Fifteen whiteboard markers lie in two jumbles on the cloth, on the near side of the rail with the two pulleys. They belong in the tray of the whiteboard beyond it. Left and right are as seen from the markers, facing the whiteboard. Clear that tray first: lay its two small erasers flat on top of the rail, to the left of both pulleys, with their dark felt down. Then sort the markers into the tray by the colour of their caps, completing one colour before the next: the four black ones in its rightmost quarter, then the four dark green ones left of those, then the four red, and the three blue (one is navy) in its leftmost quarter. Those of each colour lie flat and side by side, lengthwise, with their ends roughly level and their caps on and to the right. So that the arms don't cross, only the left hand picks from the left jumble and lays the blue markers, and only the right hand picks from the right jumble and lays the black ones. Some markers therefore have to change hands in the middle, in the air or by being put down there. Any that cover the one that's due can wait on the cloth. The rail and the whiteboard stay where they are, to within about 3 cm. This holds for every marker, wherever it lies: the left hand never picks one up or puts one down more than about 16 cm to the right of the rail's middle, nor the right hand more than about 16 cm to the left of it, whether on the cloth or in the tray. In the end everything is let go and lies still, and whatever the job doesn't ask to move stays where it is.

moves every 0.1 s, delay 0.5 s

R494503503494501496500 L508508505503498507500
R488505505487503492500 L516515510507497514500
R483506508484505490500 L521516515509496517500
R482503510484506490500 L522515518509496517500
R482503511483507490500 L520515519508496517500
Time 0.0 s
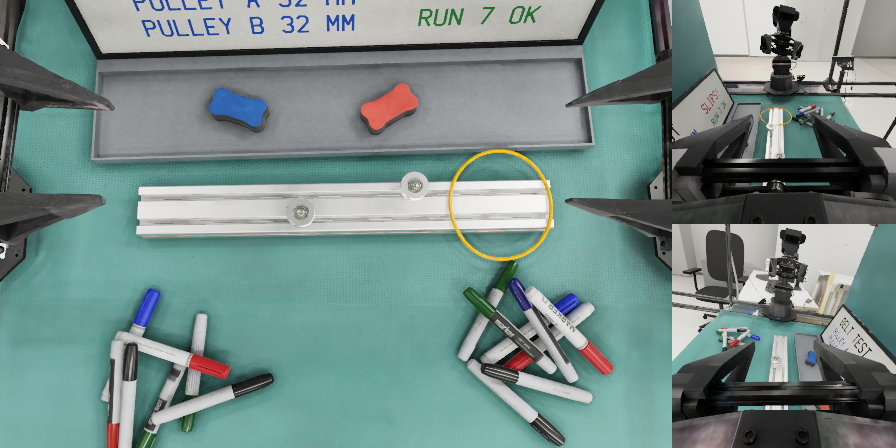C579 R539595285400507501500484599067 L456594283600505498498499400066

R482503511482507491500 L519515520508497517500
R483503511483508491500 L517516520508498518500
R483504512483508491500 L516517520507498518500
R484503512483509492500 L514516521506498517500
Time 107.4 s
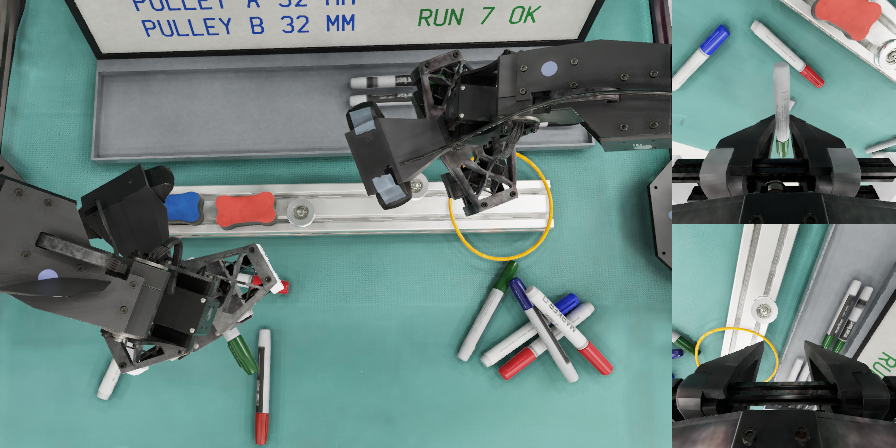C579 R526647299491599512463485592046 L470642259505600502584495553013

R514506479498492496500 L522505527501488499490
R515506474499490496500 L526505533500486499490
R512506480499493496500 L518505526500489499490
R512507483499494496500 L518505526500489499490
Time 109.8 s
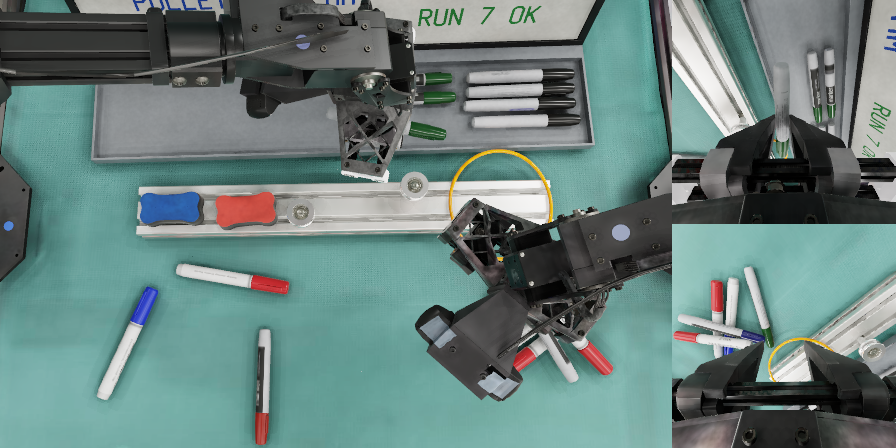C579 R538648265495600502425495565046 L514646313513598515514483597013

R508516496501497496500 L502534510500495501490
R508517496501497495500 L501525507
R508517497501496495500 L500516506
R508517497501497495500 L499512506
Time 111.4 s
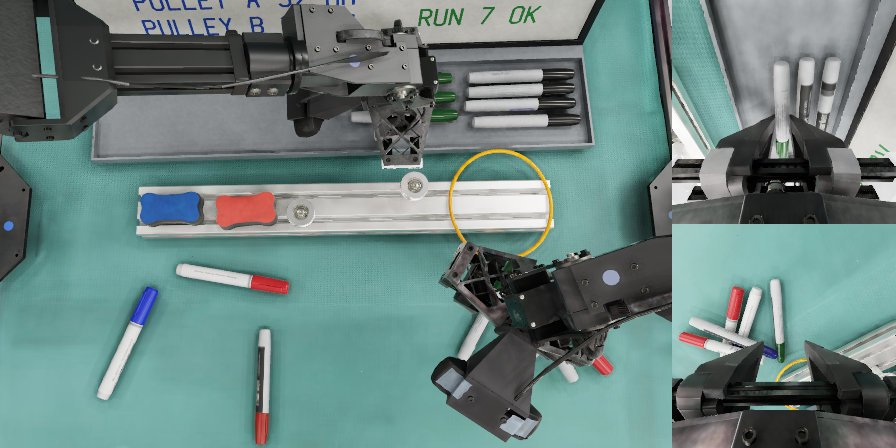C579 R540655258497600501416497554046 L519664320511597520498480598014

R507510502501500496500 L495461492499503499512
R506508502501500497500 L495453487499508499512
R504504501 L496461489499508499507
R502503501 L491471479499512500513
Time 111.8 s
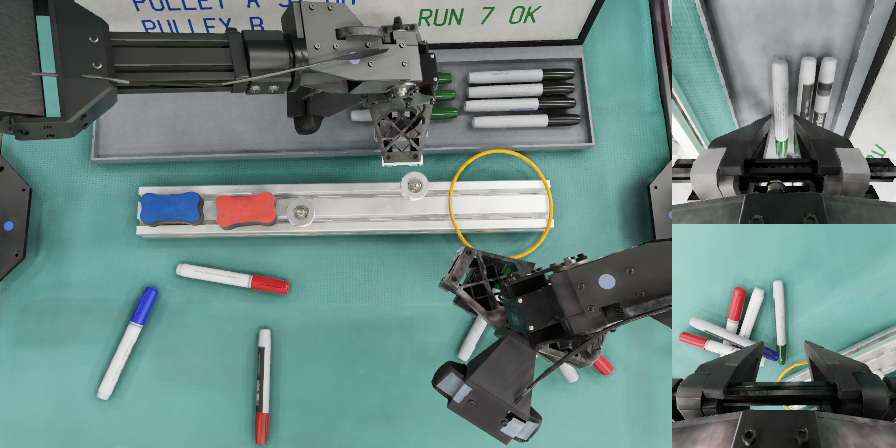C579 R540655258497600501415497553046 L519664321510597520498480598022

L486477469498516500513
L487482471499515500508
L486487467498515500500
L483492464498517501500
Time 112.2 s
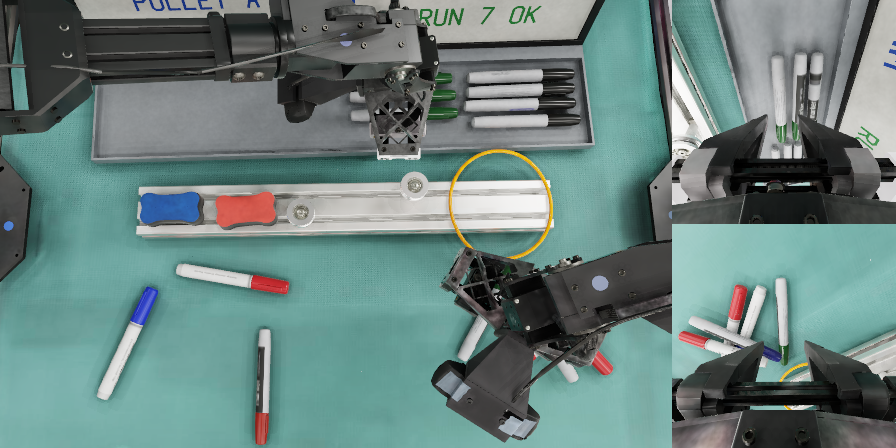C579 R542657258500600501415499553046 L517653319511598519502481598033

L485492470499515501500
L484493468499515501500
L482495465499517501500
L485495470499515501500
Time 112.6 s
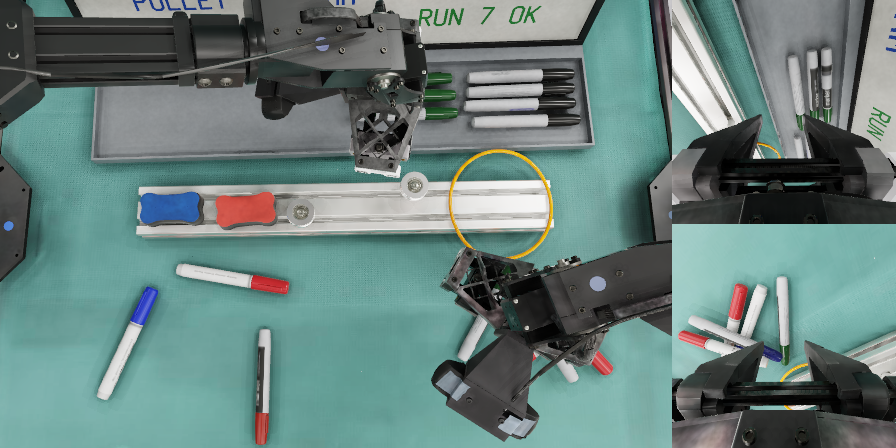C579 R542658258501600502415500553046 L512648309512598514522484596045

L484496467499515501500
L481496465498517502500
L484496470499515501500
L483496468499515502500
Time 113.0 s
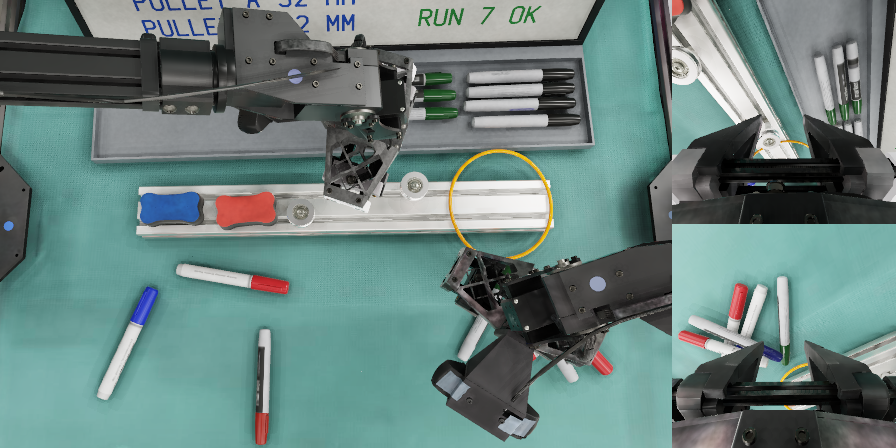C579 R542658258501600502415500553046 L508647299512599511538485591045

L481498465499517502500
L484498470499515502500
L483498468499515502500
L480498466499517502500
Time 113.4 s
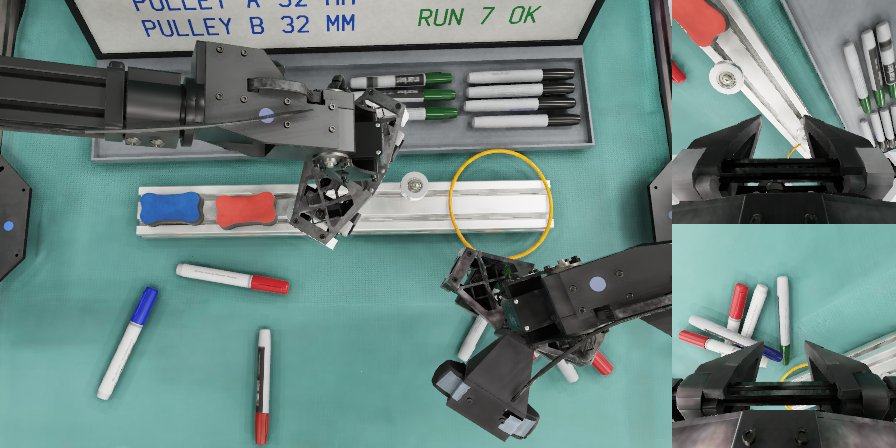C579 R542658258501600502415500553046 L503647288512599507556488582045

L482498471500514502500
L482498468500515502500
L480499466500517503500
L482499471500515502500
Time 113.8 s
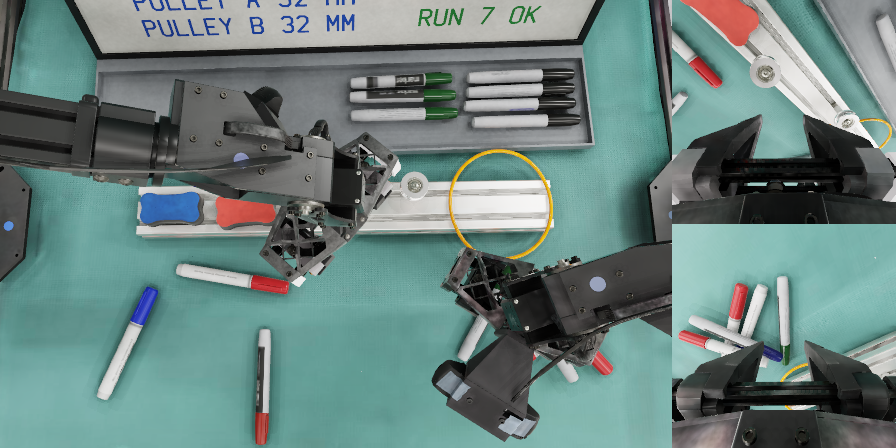C579 R542658258501600502415500553046 L499647279510599504568490572045

L481499469500516503500
L480499467500517503500
L482499472500514503500
L481499469500515502500
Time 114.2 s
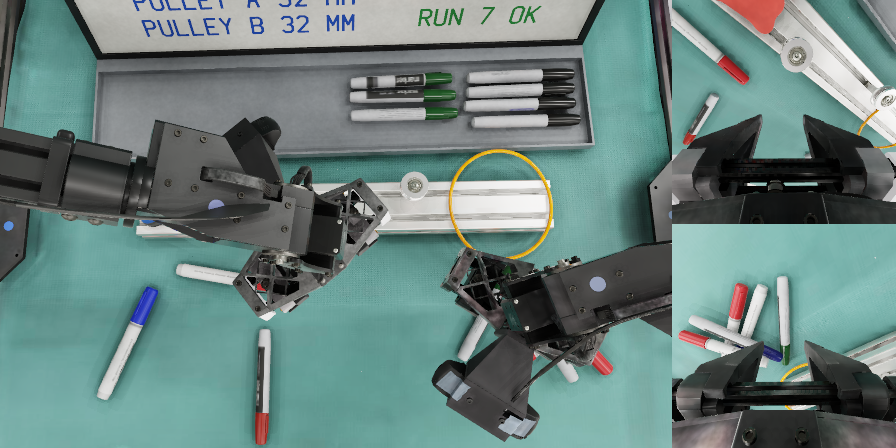C579 R542658258501600502415500553046 L493646266508600502582492557045

L479500467500517503500
L481500473500515503500
L481503471501515503500
L482505474501514502500
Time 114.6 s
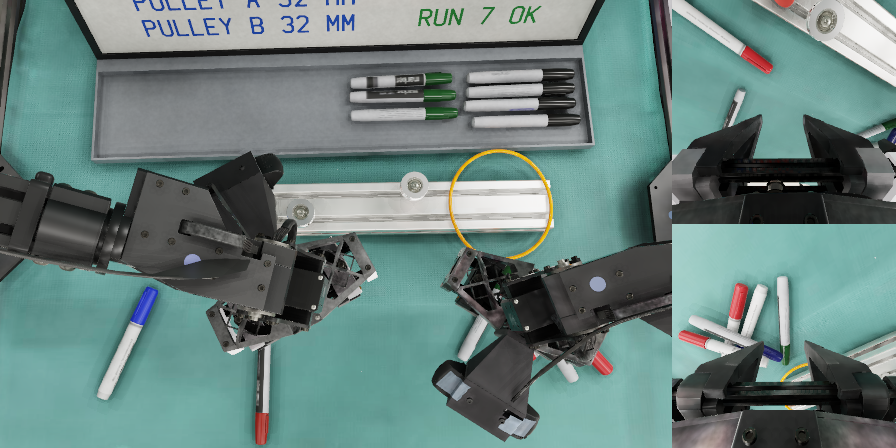C579 R542658258501600502415500553046 L489646257506600501590494543045

L483507476501514502500
L486506483501510502500
L489511489501508502500
L491515493501508502500
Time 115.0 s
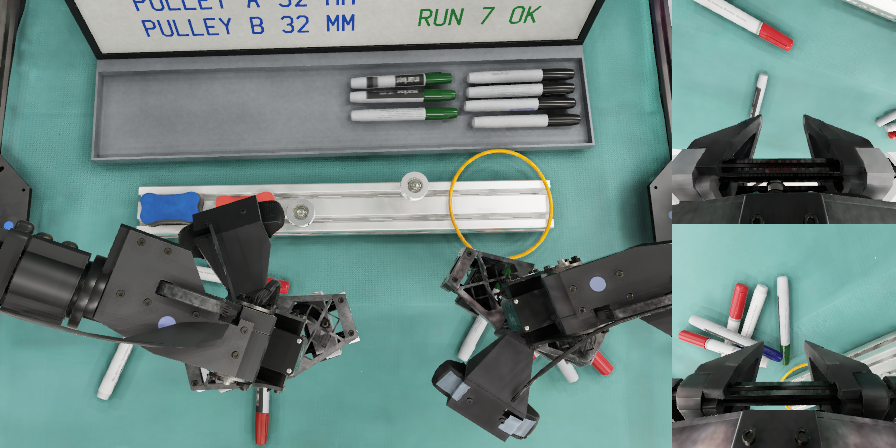C579 R542658258501600502415500553046 L484646247504600500596496526045

L492517494501508502500
L492518495502507503500
L492517496502506503500
L492515496501506503500
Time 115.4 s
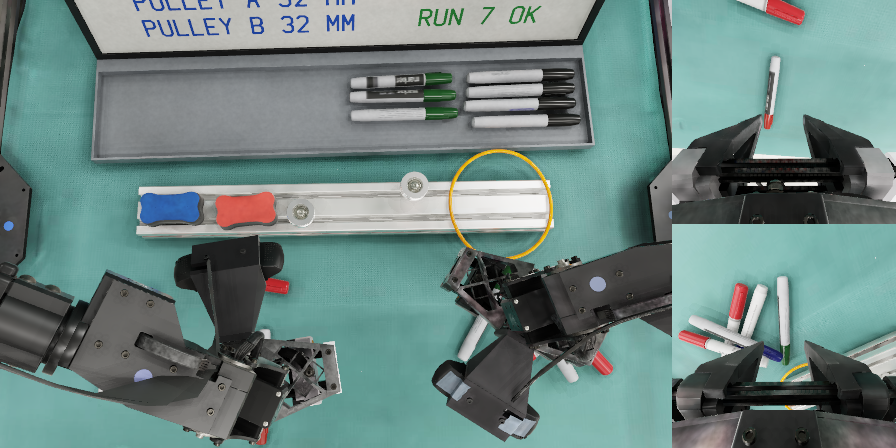C579 R542658258501600502415500553046 L480647240503600500599497514045

L492515496501505503500
L492515496501505503500
L492514496501504503500
L493512498501503502500
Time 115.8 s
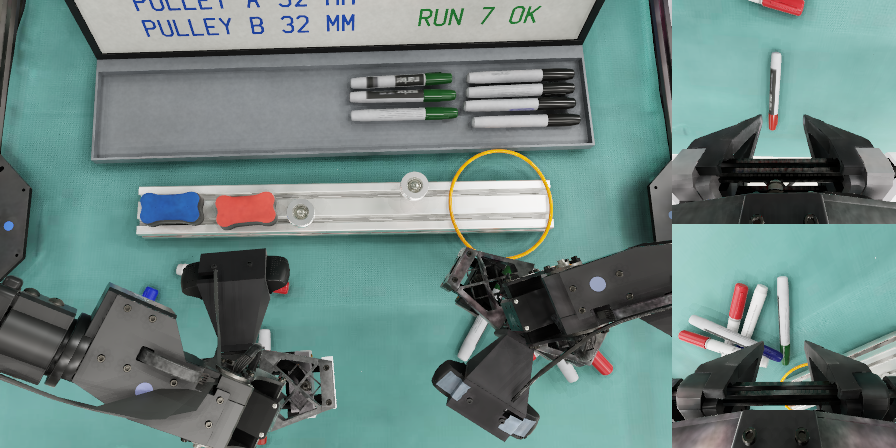C579 R542658258501600502415500553046 L479650238503600501600497506045

L494509500501502502500
L494508501501501502500
L494508501501501502500
L494508501501501502500
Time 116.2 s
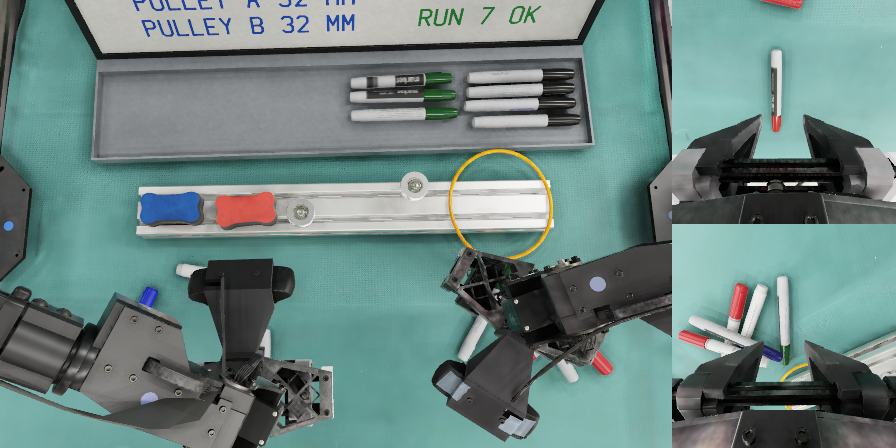C579 R542658258501600502415500553046 L479653236502600501600498502045

L496505500
L498503500
L498502500
L499502501
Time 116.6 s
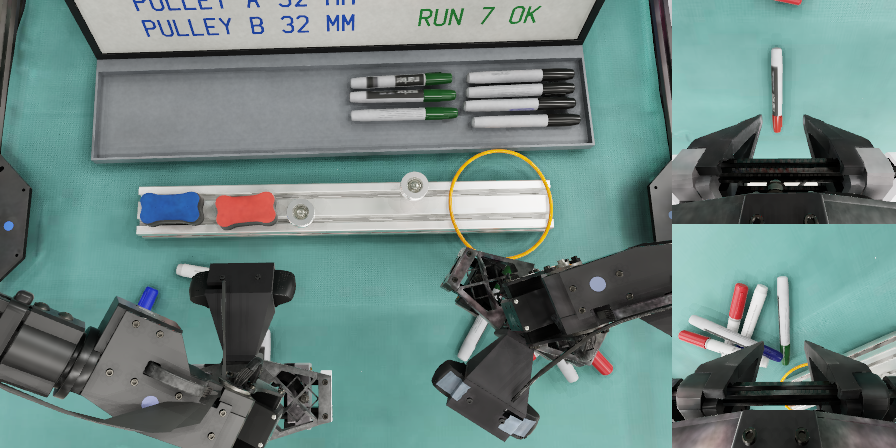C579 R542658258501600502415500553046 L478653237502600501600498501045

hold
hold
hold
R500512500500500500484 L499515501501501501483
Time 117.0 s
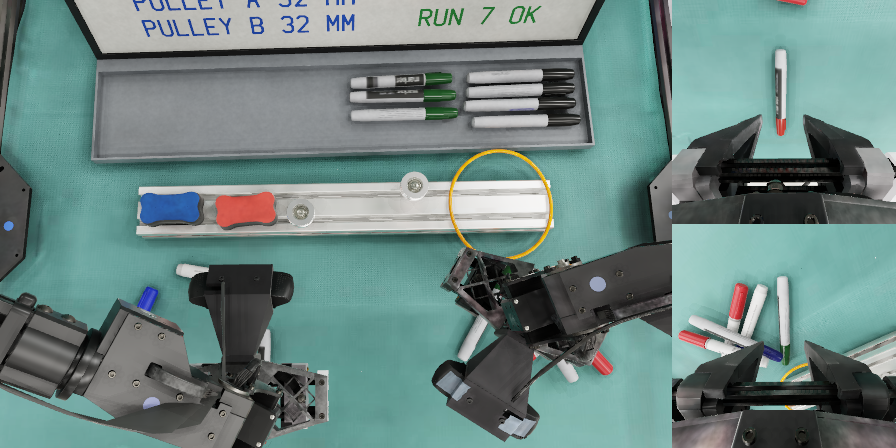C579 R542658258501600502415500553046 L477655237500600502600500501045

R503525500500499499484 L497530502501502502483
R502523501500499499490 L497527502501502502490
R502519501 L499520502
R501518500 L500517501
R501517500 L500516500
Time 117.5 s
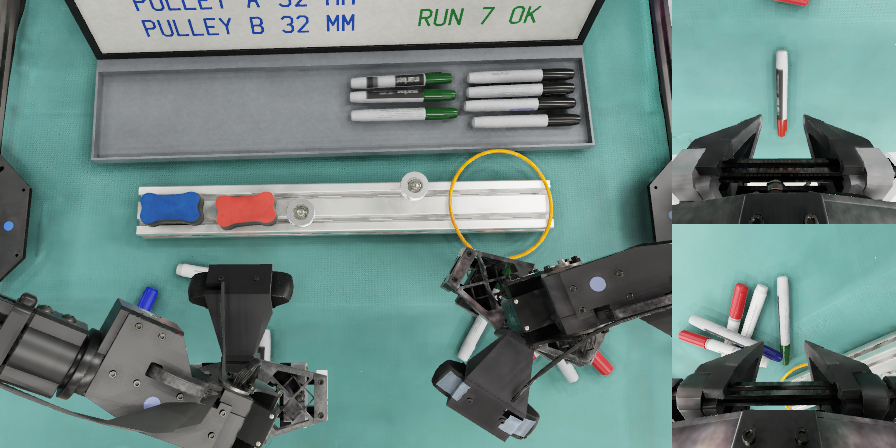C579 R542659258501600502415500553040 L477656237500600502600500500039

R500513500 L499514501
R500510500 L499509501
R500508500 L500507501
R501506500 L500506501
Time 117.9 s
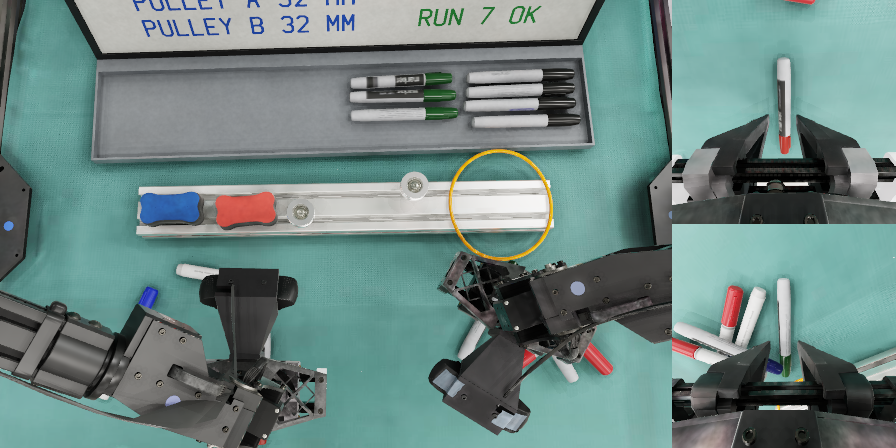C579 R543667259502600502415500552030 L476666237498600503600502498029

R501504500 L499507501
R501503500 L500504501
R500502500 L500502500499499499500
R499501500500500501471 L500501501499499499471
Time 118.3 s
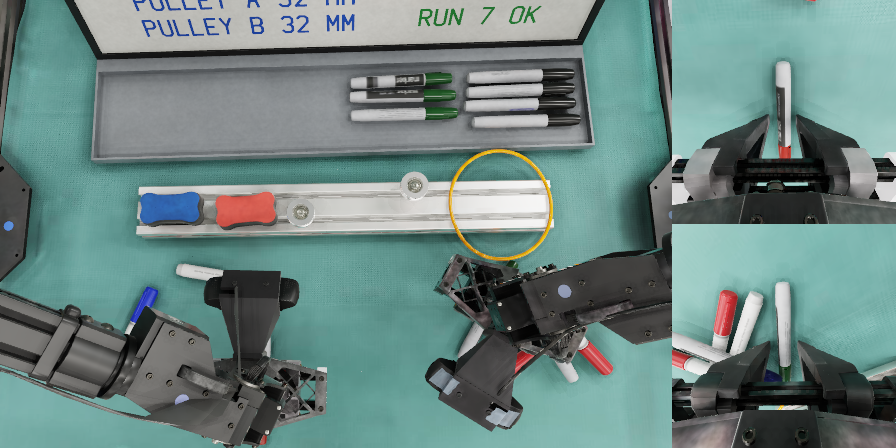C579 R542670259502600502415500552030 L477668237499600503600501498028

R499500499499500501471 L501499500499499499471
R501500499500500500484 L499498501500499501484
R501500500500500500489 L498498501500499501488
R501496500500500500489 L499494501500499501488
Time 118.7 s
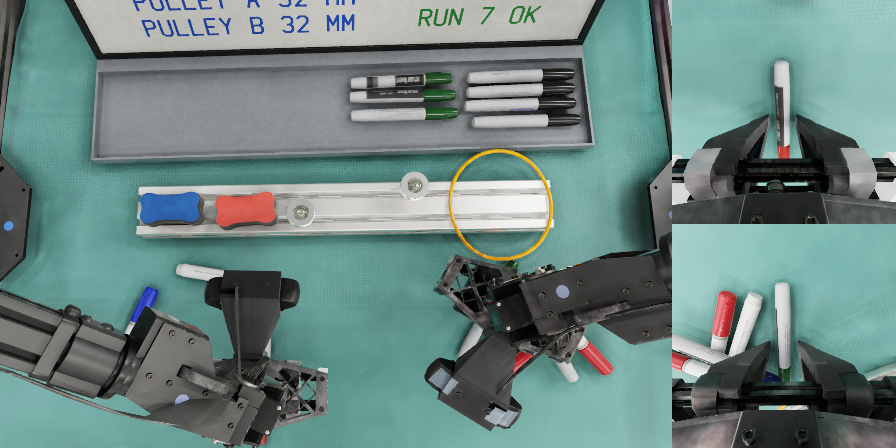C579 R542670259502600502415500552030 L477668237499600502600501498028

R501492500500500500489 L500490500500499500488
R501480500 L500477501
R499467499 L502464500
R496456498 L505449498
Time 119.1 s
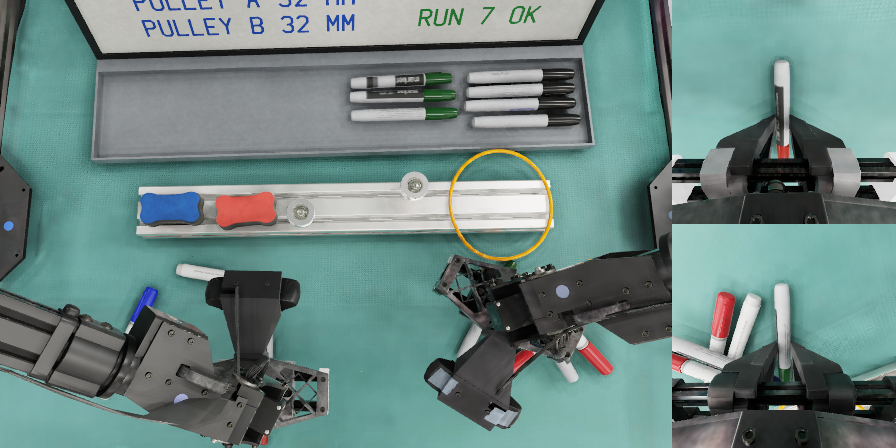C579 R542670258501600502415500552013 L477668237500600502600500498012

R495450498 L507442497499500497490
R495464498 L507457498499500497490
R495480498 L506473498498499497490
R496491498 L505485498498499497490
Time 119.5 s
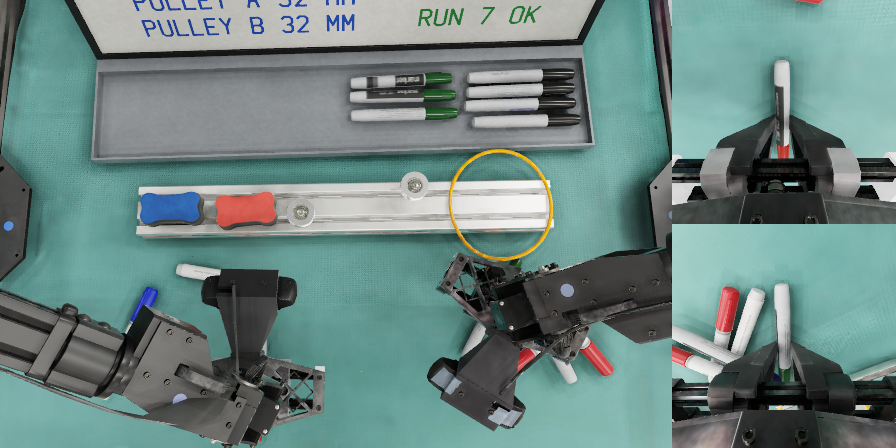C579 R544666259503600503415501552013 L475665238497600503600503498012

R495493498 L505487498498499497490
R495493498 L506487498499500497490
R495493498 L506488498499500497490
R496495498 L504490499
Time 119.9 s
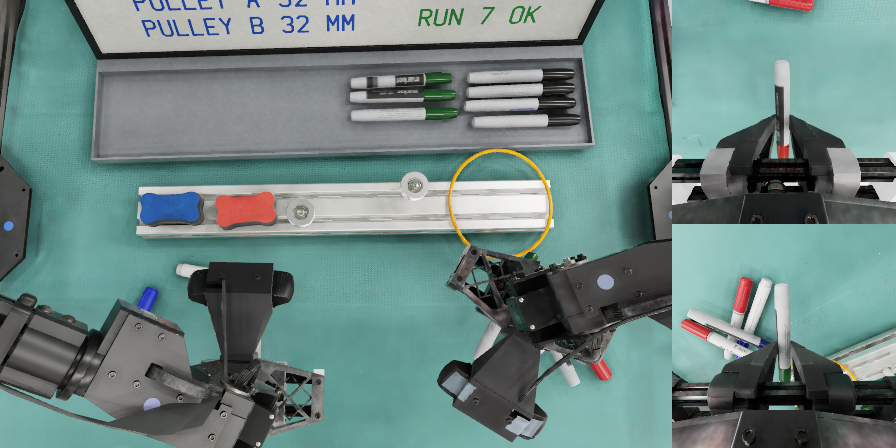C579 R544656259503600502415501552013 L476654237497600503600503498012

R497497499 L503494499
L502497500
hold
hold
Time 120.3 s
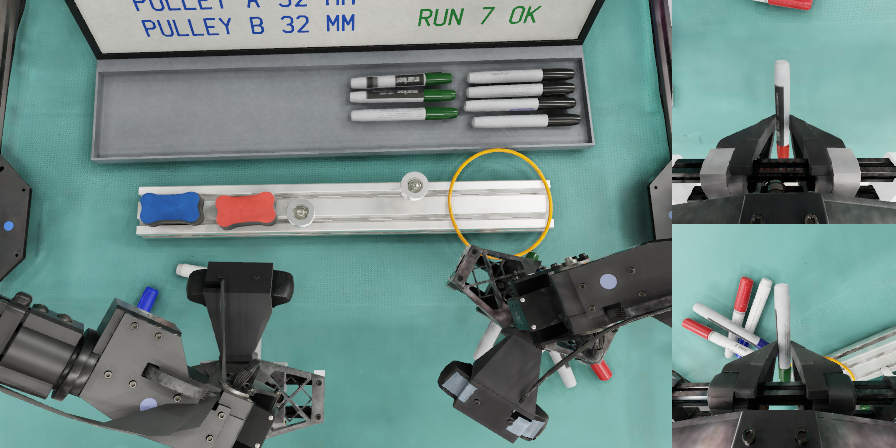C579 R543654259502600502415500552013 L477651237499600503600501498012

hold
hold
R495493512500507501490
R490485524500514502490
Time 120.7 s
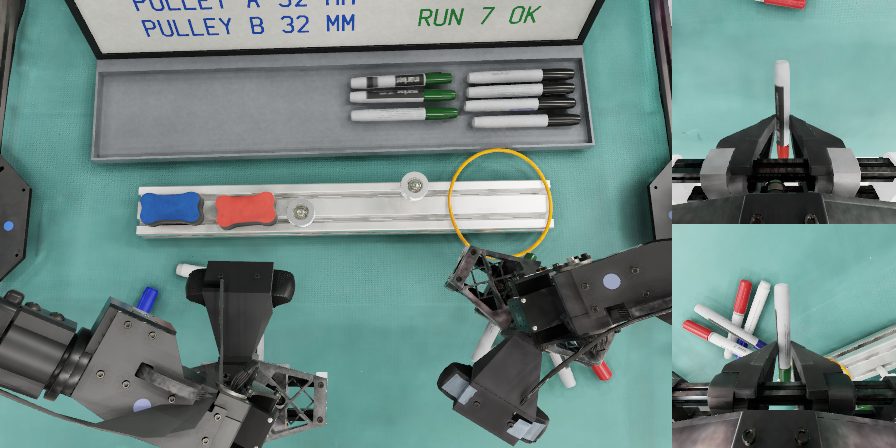C579 R542654258501600502415500552013 L477650237500600502600500498012

R490485524500514502490
R488488530501515502490
R486491533501515502490
R486492533501515501490
R485495536501516502490
R484497537501517502490
R486500535501515501490
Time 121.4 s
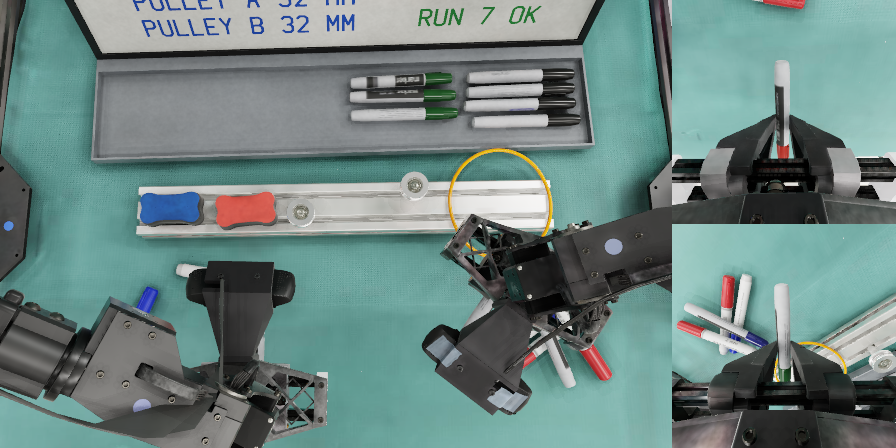C579 R539649265499600502423498564013 L477650237500600502600500498012

R485502537501516501490
R485504538501516500490
R485504536502515500490
R486504536502516500490
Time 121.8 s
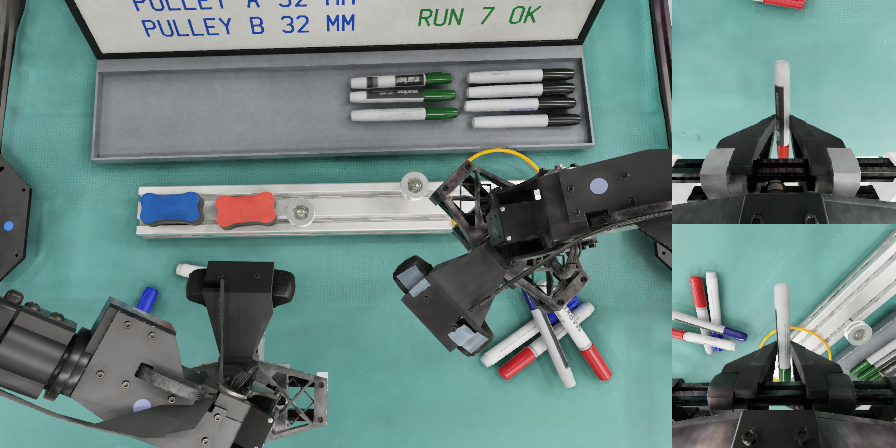C579 R534646277497600504436495577013 L477650237500600502600500498012

R485504538502516500490
R486504536501515500490
R486508537501516500490
R486511537502517501490
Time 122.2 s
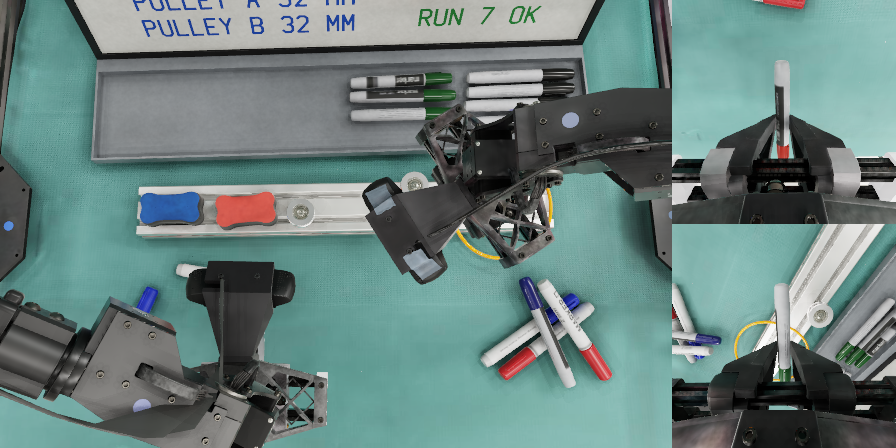C579 R528646291496600506454493588013 L477650237500600502600500498012

R487512534502515500490
R490521529502515500490
R493531525502517500490
R495531519502514499490
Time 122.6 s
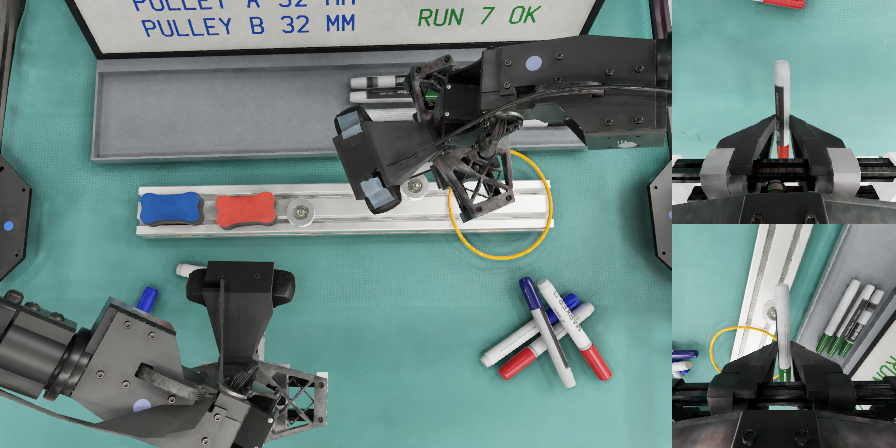C579 R523647301496600508469491595013 L477650237500600502600500498012

R498532513501510499490
R501534508501507499490
R503531505500505499490
R506528504500502498490
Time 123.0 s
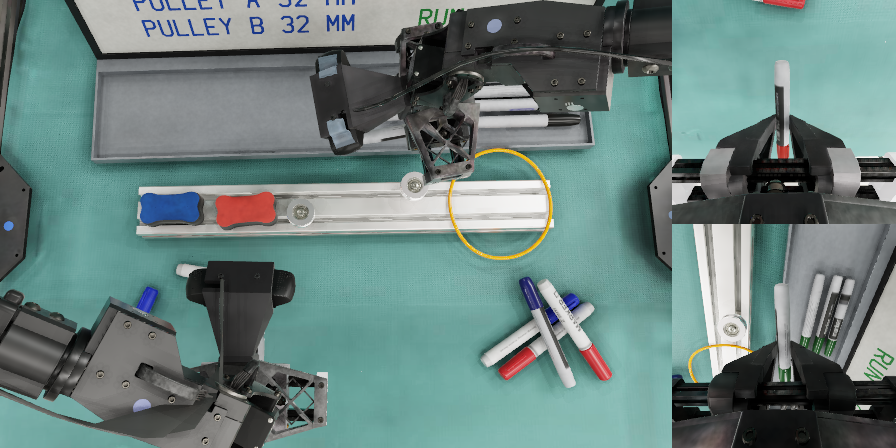C579 R520653312498599511489489599013 L477650237500600502600500498012

R506521504
R506517503
R505513503
R506512503
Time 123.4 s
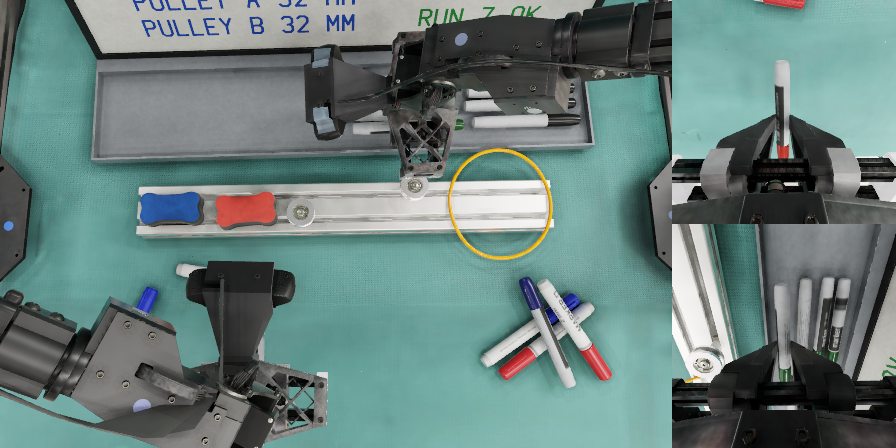C579 R519662315499599513498487599013 L477650237500600502600500498012

R505509502
R505508502
R503504503500501499490
R501502503500501500490
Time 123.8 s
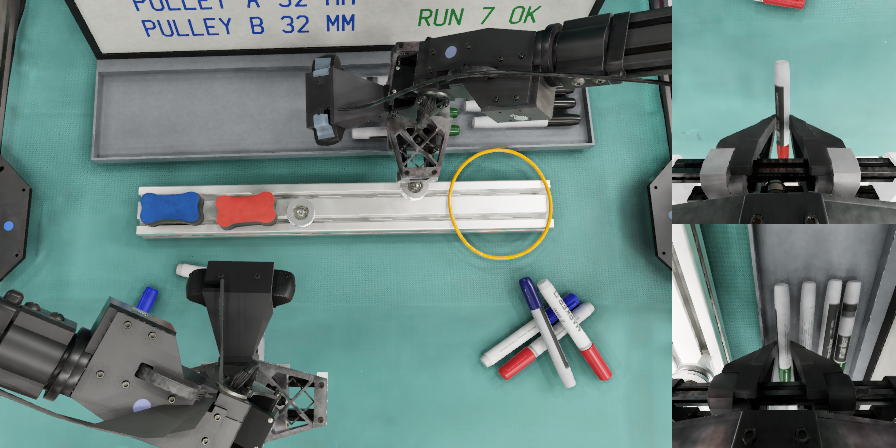C579 R519667315499599513498487599013 L477650237500600502600500498012

R501501503500501500514 L500500499500476500490
R501500503500501500511 L500500500500452499490
R500497503500501501508 L500494514500457499490
R500495501 L501486527501473498490
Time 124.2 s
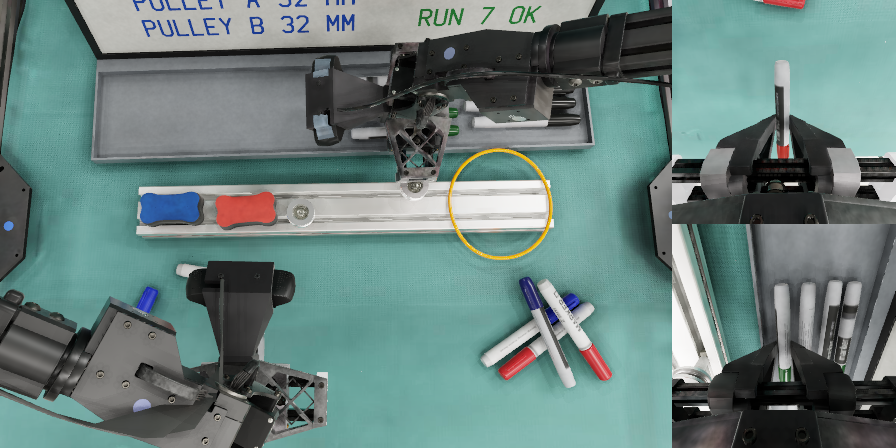C579 R519667315499599513498487599013 L477650237500600502600500498012

R500494501 L501485532502484498490
R500487501 L501490539502485499490
R499480500 L499494542502486499490
R499477499 L499496545503485499490
R502472496500503502512 L500499547503485499490
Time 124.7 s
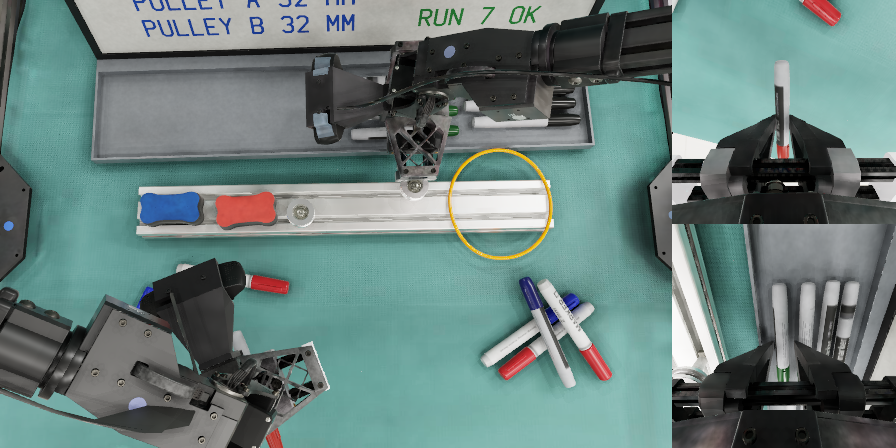C579 R519667316500599513499487599022 L478647241502600503589497545012

R504467492500505503512 L500501546503485499490
R506464489500506503507 L500504546503485500490
R514473480499508504513 L499504546503485500490
R521482472499510504513 L499505546503484500490
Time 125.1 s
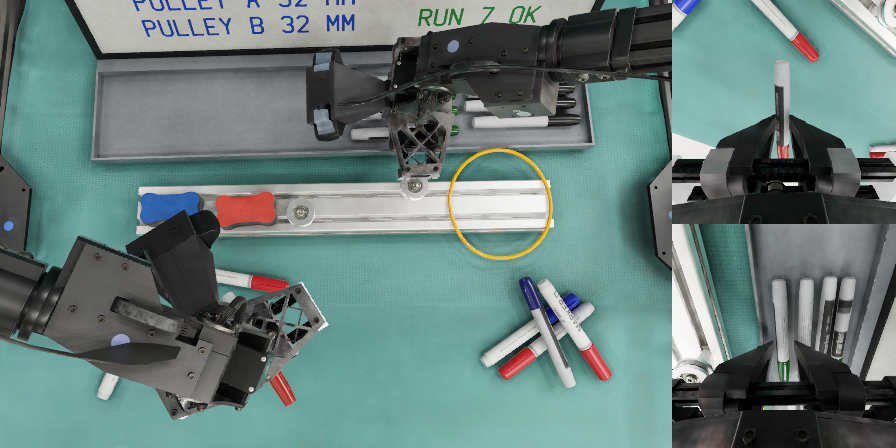C579 R519663316500599513499487599022 L479643252503600505582494557012

R525488468499511504508 L499505545503485500490
R526494466499511504500 L499505545503485500490
R527498466499511504500 L499505545503485500490
R527501466499511504500 L499504545503485500490
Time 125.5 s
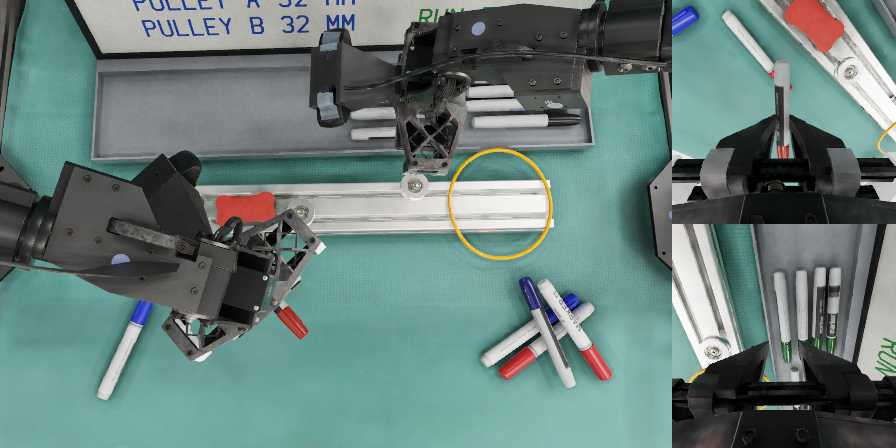C579 R522651311497599513510487599042 L480642269504599509569490572012

R528502466500510504500 L499504546503485500490
R528502466500510504500 L498505545503485501490
R528503467500510503500 L499505545503485501490
R528504468500510503500 L501505545503485501490
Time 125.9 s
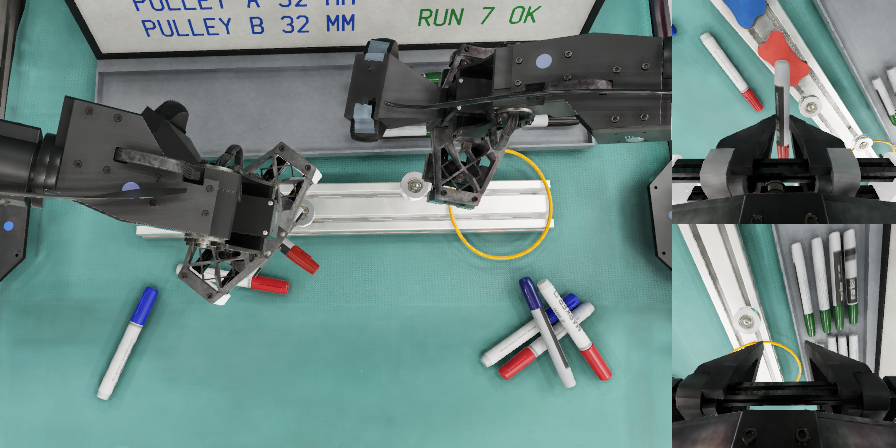C579 R531648300494599512526490596046 L481642284504599513555486582012

R528504468501510503500 L501506545503485501490
R528504468501510503500 L501508545503485501490
R527504470501508503500 L501511545503485502490
R526505473502508502500 L500514545503485502490
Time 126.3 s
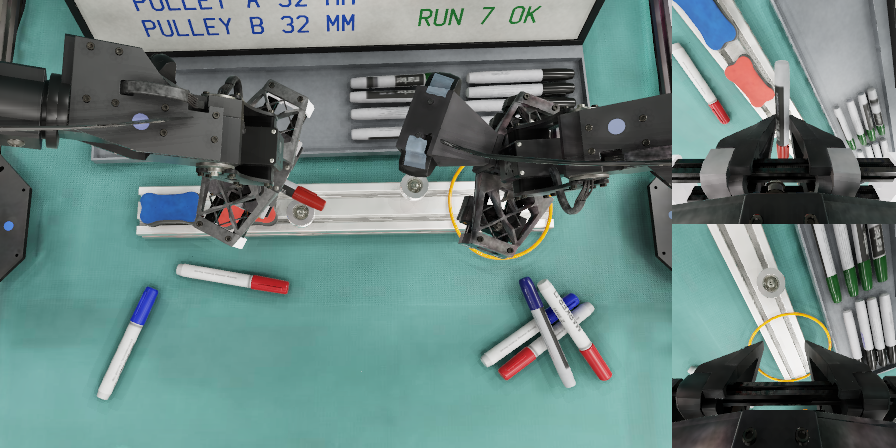C579 R538648289490599513538491592046 L481642297503599517542483589012

R525505476502508501500 L500515544503485502490
R523506478502507501500 L498524538503485503490
R522505480503506501500 L497534532502485503490
R520505483503505501500 L496537527502486503490
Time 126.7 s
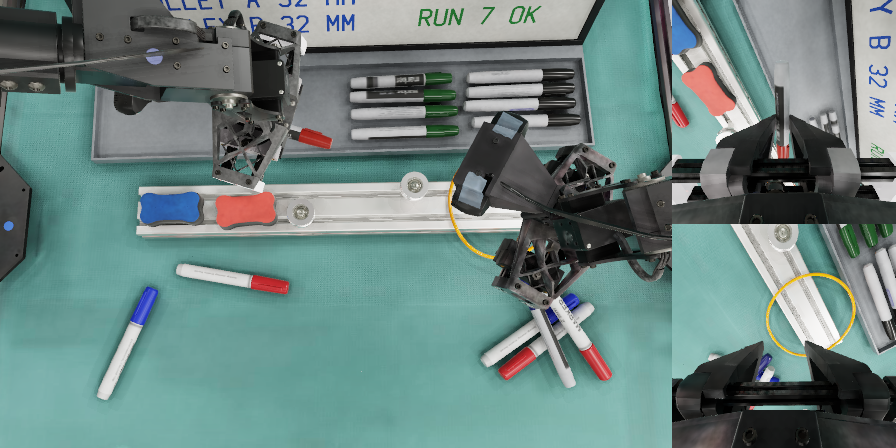C579 R547647278487598515552494585046 L482642311501598521525480595012

R521505482503506501500 L495538519501490503490
R521506481503507501500 L494539514501493504490
R521506481503506500500 L493536508500496504490
R519507483503505500500 L491532506500498504490
